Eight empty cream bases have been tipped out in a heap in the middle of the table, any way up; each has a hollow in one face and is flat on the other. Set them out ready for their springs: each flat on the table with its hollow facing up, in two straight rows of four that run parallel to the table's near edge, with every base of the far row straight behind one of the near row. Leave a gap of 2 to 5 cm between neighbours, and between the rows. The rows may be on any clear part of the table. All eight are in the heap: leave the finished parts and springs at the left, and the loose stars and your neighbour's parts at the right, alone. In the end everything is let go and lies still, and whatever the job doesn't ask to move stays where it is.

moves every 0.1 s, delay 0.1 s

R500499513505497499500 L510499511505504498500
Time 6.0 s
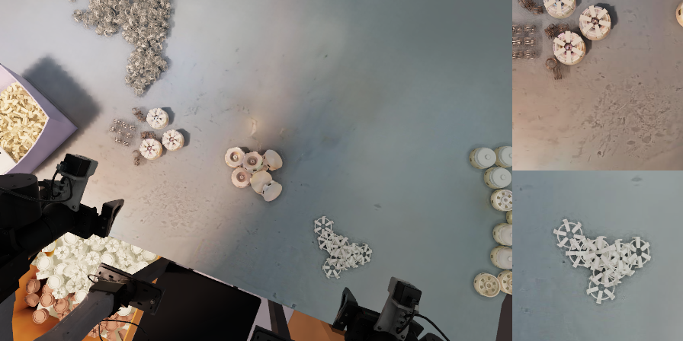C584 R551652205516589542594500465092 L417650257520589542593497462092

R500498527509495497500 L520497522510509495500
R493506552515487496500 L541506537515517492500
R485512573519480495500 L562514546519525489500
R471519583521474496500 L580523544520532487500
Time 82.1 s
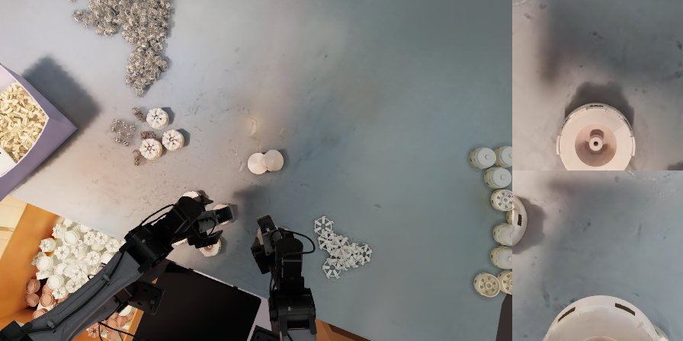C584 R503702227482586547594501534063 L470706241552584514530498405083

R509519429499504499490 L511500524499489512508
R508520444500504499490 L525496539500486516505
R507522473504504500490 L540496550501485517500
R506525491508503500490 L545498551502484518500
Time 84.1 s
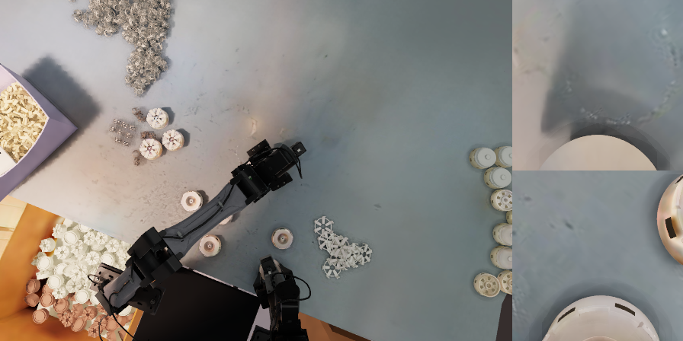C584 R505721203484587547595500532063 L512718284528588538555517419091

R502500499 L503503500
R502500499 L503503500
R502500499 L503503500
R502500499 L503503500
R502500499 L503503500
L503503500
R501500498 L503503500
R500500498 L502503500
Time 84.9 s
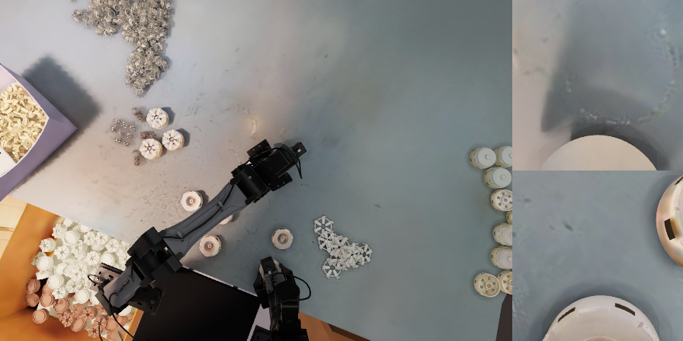C584 R505721203484587547595500532063 L512718284528588538555518418091

R500500498 L502503500
R500500498 L501503500
R501500498 L501503500
R501500498 L501503500
R501500498 L501503500
R500501497 L500503501
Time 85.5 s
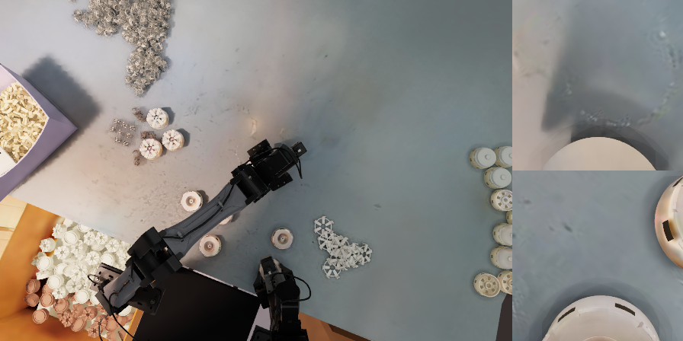C584 R505721203484586548595500532063 L512718284528588538554518418091

R500501497 L500503501
R500501497 L501503500
R500502497 L501503500
R500502497 L501503500
R500502498 L500503501
R501501498 L501503500
R501501498 L501503500
R500501498500500500521 L501503500499499501461
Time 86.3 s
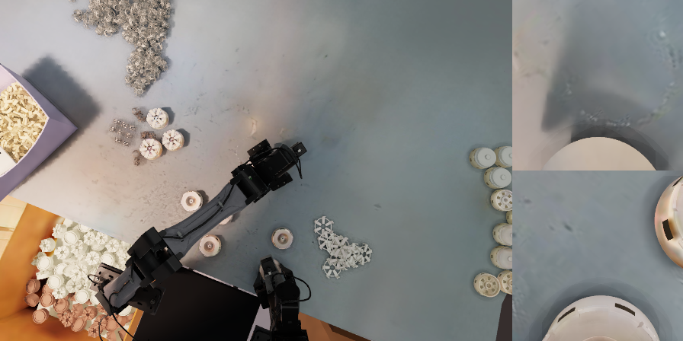C584 R505721203484586548595500532063 L512718284528588538554518418091

R500501498500499500521 L500503501499499501461
R500501498500499500514 L500504500499499501480
R500502498 L497506498498499502490
R500502498 L497507498498499502490
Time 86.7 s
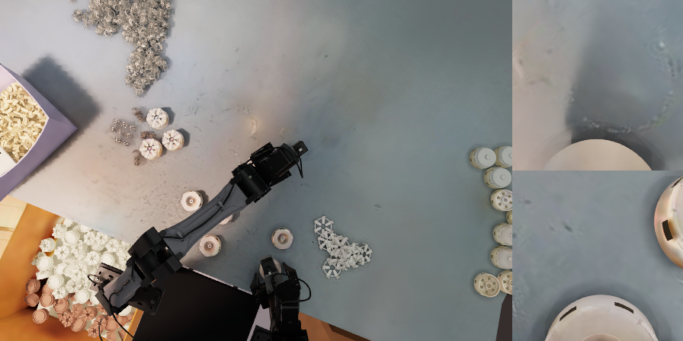C584 R505721203484586548595500532083 L513717285529588539555518418063

R500502498 L497507498498499502490
R498494487495498502500 L496500496496497502490
R495487477491497503500 L496493493495495502490
R494471475488502510500 L516458499499491485490
R491459479487507518500 L535427505503487469490
R491459491482515529500 L541425504502481455490
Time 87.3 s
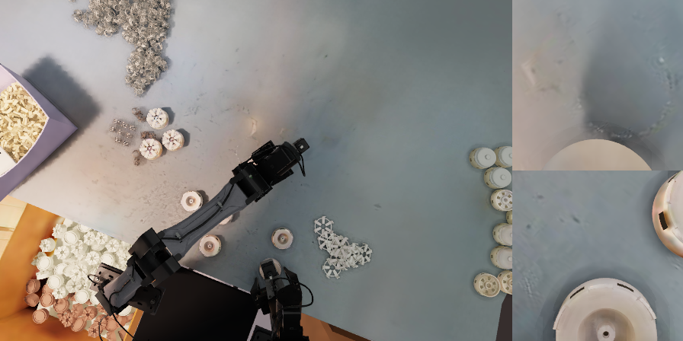C584 R505715201483587547595503530083 L514713286531586540559515421063

R489466499476521537500 L546419502501477443490
R490471504471526541507 L538423493497478438490
R490473506469528543507 L533430489493480437490
R491469508468529544506 L525433484490484438490
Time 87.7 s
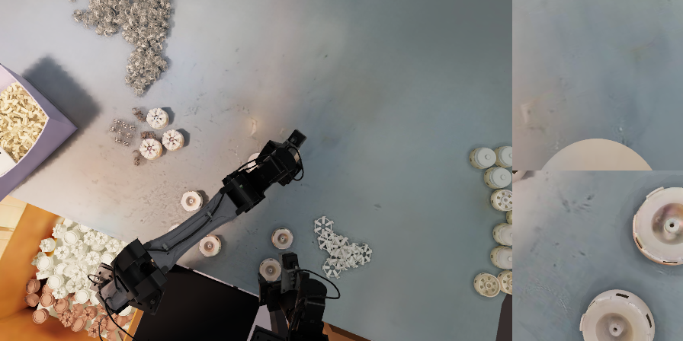C584 R507703206468586540594533505087 L522700286555568549575486435063

R491464511469530544500 L520428481488487437490
R491464514467530545500 L513421475487491437490
R491464515466531545500 L508414471487494436490
R492464518464531546500 L501412466485499437490
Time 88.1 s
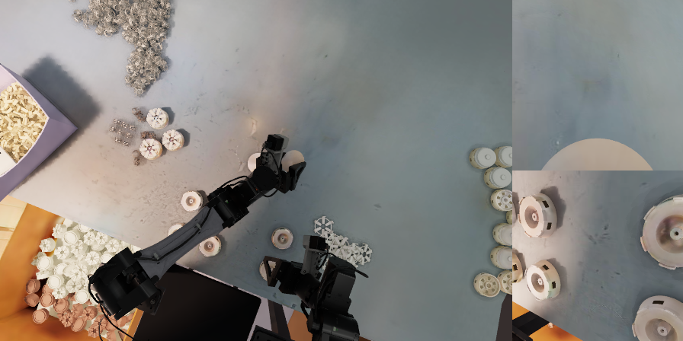C584 R510692216449579534573560467091 L523693280574543552567442453063

R493463520463530546500 L494413461485502437490
R495463523462530547500 L486418456484506440490
R496463524461530547500 L479422452483510443490
R498463526460529548500 L476431453485511451490
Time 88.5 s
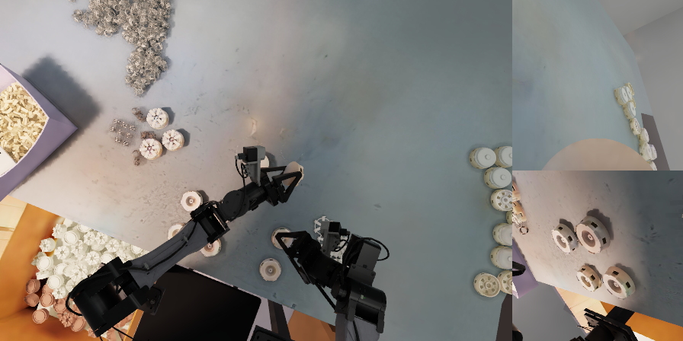C584 R513683228432567532533566433091 L519681270586512550531410469063

R500463528460528549500 L474440456486512458490
R503465530460526550500 L480454466491509470490
R505466531461525550500 L486467474494507480490
R508471530465522546500 L492475483498504488490
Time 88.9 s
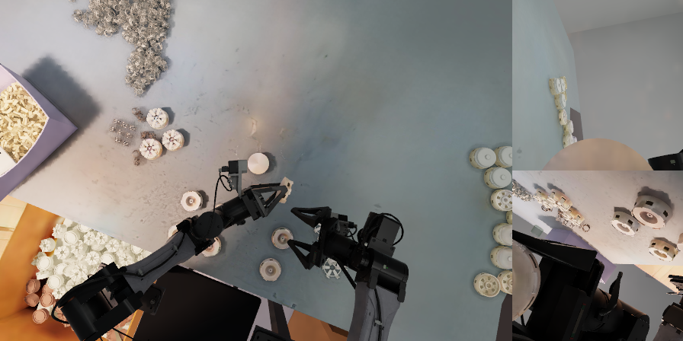C584 R517676241420548535490547412091 L512674261589492545500401483063

R510474529469519541500 L494480488500503493490
R504486528477514532500 L497481491501502494490
R496496529484509524500 L498483492502502495490
R482498526493506514500 L498494495500502498490
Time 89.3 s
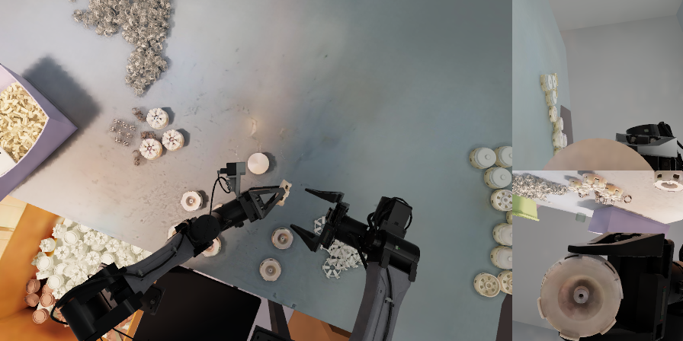C584 R521671251415534541464522409091 L512674260589491545497401485063

R472498525499503507500 L498505497499501501490
R463500516499500506500 L498504497
R464493510500499504500 L498504497
R477491502500499504500 L498504496
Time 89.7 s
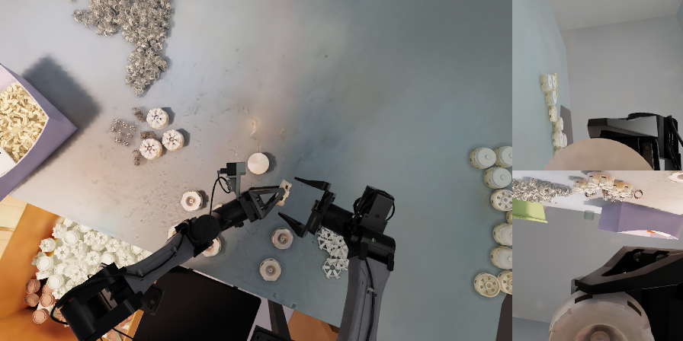C584 R514676258415531542461515409091 L512674260589491545497401485063

R486494497498499504500 L498504496
R495501498497500503500 L498504496
R498507499496500503500 L498504497
R498505499496500502500 L498504497
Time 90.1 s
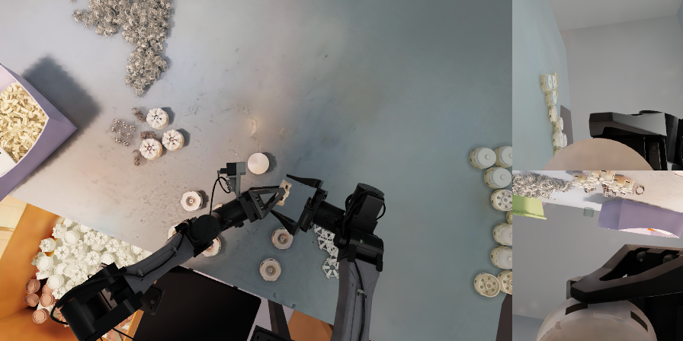C584 R510675259415530543460516410091 L512674260589491545497401485063

R497505498496499503500 L498503497
R497504497495499503500 L499503496
R497504497496499503500 L499503496
R497504497496499503500 L498503497
R496504497496499504500 L498503497
R497504497496499504500 L498503497
R496504497495499504500 L499502496
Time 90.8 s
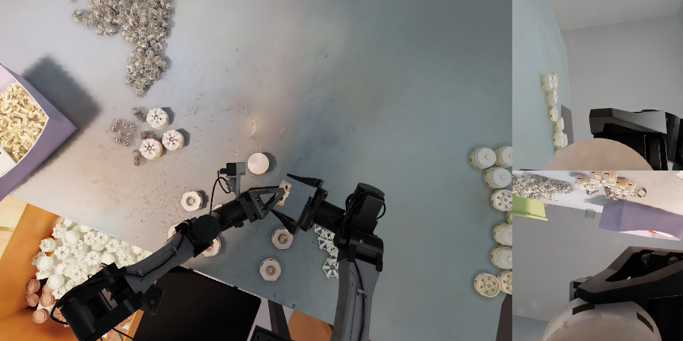C584 R511676259415530543460517410091 L512674260589491545497401486063

R496504496495499504500 L499502497
R496504496495499504500 L499502497
R496504496495499504500 L498502497
R496504496495499504500 L499502497
R496504496495499504500 L499502496
R496504496495499504461 L499502496
R497504496496499504461 L498502497
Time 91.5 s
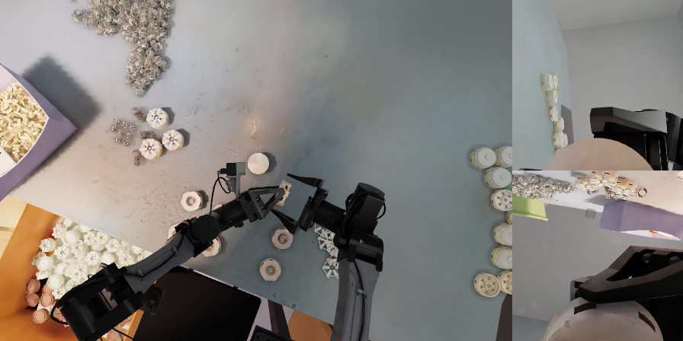C584 R511676259415530543460517410082 L512674260589491545497401486063

R497504497496499503479 L498503497
R497503497497499503491 L499503496
R497503498497499503491 L499502496
R498503498497499503491 L499502496
R498503498497499503490 L498502497500501501523
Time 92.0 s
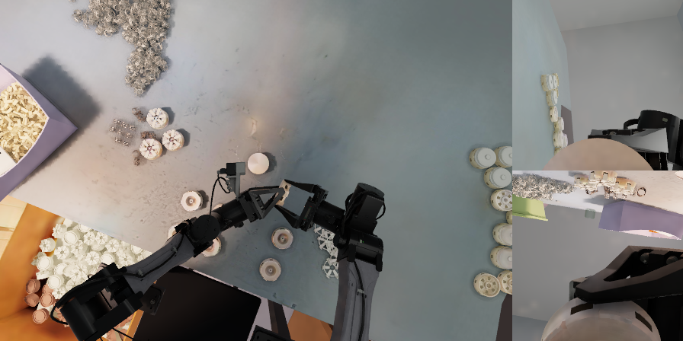C584 R510676259415530543460516410062 L511674260589491545497401486063

R497503498497499503490 L498502497500501501523
R497503498497499503490 L499502497500501501515
R497503498497499503490 L499502496
R498503498497499503490 L499502496
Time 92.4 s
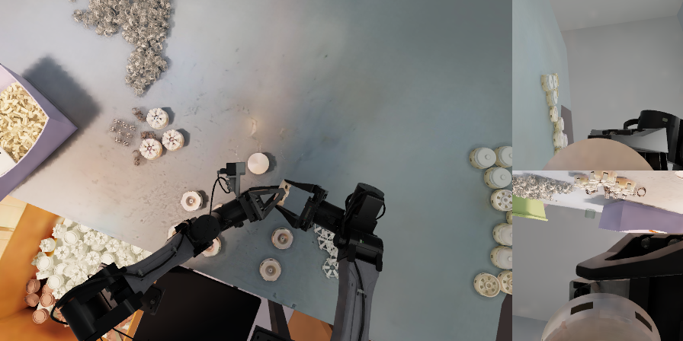C584 R510676259415530543460516410062 L511674260589491545497401486085

R498503498497499503490 L498503497
R506511493498498496490 L491504500501501504500
R514518489499497489490 L484506504503502507500
R507525483504492476490 L469521510505500520500
R499528480510487464490 L453531520507496530500
R491531483515482455490 L443527522513494542500
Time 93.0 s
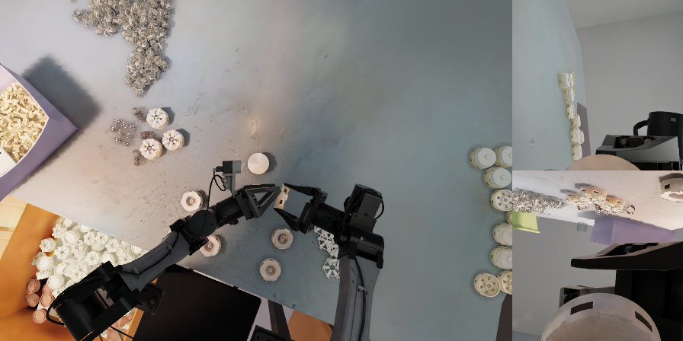C584 R511681257417540540465520408062 L506679263589500545508402484085

R486531487519478450490 L440525521517494550500
R484527484520474449490 L437524510518499554500
R489524484520473450490 L432526502516503556500
R497521485520472450490 L428523494513508555500
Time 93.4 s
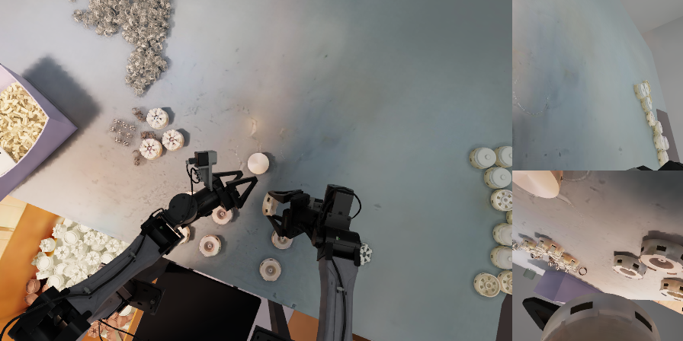C584 R504693252432568529499539408062 L489683269580528553548417471085

R501519487520471450490 L424519488510511555500
R504515490520469450490 L421515478507516553500
R506511492520468451490 L419513469504519551500
R509506494519467451490 L418511458500523548500
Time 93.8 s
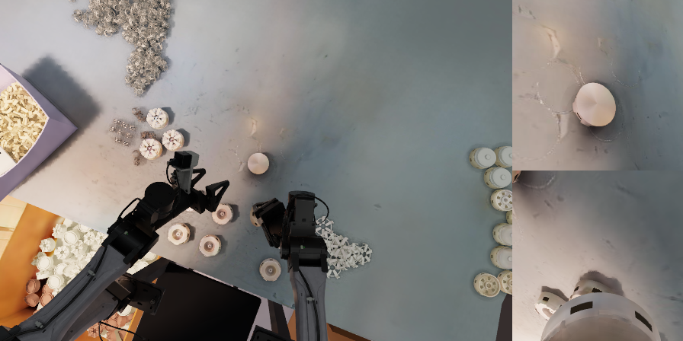C584 R498702244458588521544540420062 L468685268564557552577453456085

R511502495519467451490 L419509450496526546500
R511498496518468452490 L427502446494527539500
R511494497517468454490 L434497444493527532500
R508490501517473461490 L449493454494521523500
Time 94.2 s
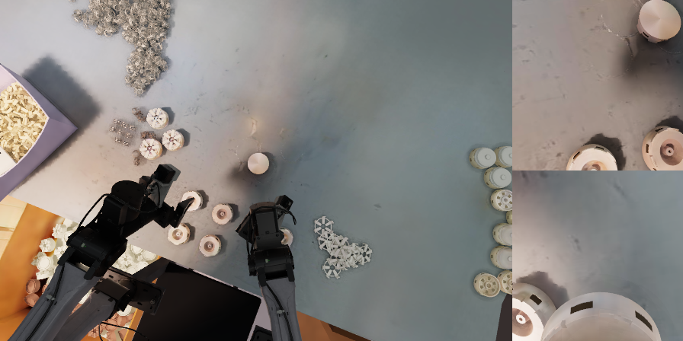C584 R494707237488597522581522446062 L446685258546579541578485440085

R506487505516477467490 L462491465496515516500
R504499510514483477490 L480491479498509508500
R502513513511488484490 L490492488499504503500
R504524512508494490490 L494495492
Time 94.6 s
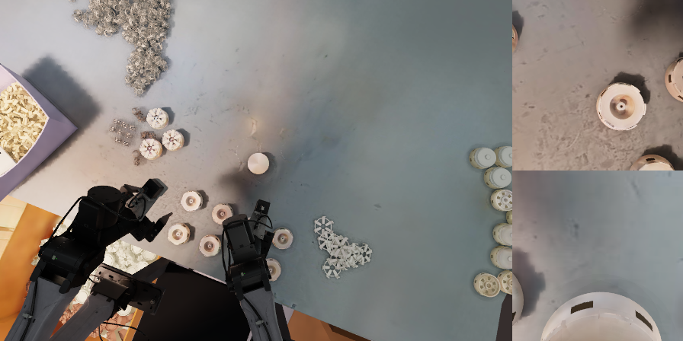C584 R492711234507595529595503469062 L436683252538586534571496430085

R504530511506497493490 L496497493498500501500
R506528508504498494490 L496497493
R508522505503498494490 L497497493
R506509506503499495490 L499497499500500499500
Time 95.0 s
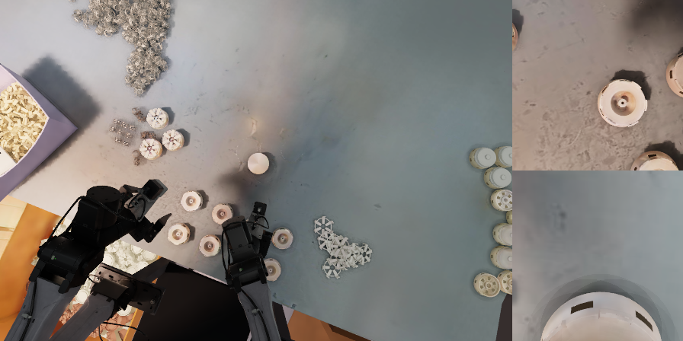C584 R493721233509595528596499472062 L436683251538586534571497429085

R505502508504499496490 L502496506503499498500
R503497509505499497490 L502496505503499498500
R502493511506500498490 L502497505
R502493510505500498490 L501498502
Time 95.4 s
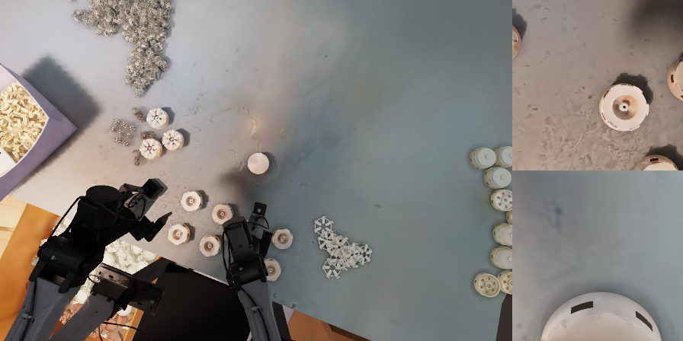C584 R493723233509595529596500472062 L436682252539585536571497429085

R502493510505500498490
R502494509505500498490
R502494509505500498490
R502494509505500498490
R502494509505500498490
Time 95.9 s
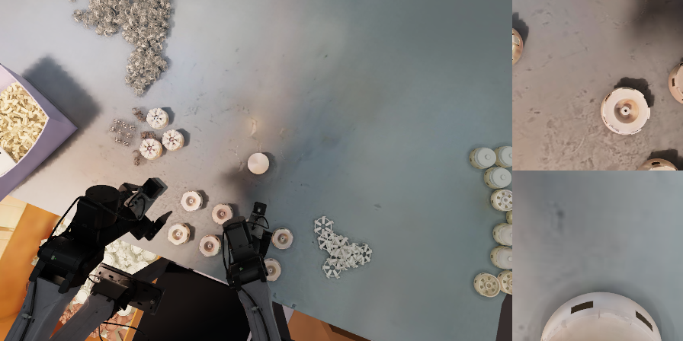C584 R493723233509595530596500472062 L436682253539585536571498429085

R503494508504500498490
R503494507504500498490
R503495507504500498490
R503495506504500498490
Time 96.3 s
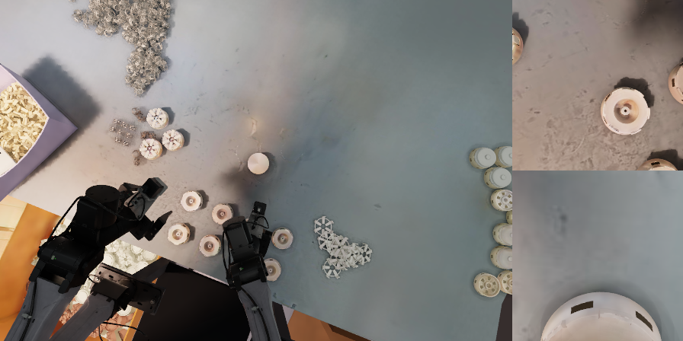C584 R492722234509595531596501472062 L436682253539585536571498430085

R503495506503500497490
R503495505503500497490
R503495505503500497490
R504495505503500497490
R504495505503500497490
R503495505503500497490
R503495505503500497490
R504495505503500497490
R504495505503500497490
R503495505503500497490
R503495505503500497522
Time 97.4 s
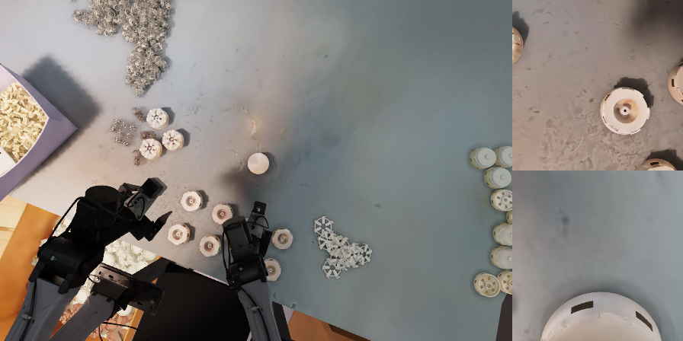C584 R492722234508595531596501472062 L436682253539584537571497430085

R503495505503500497522
R504495505503500497516
R504495505503500497500
R503495505503500498500
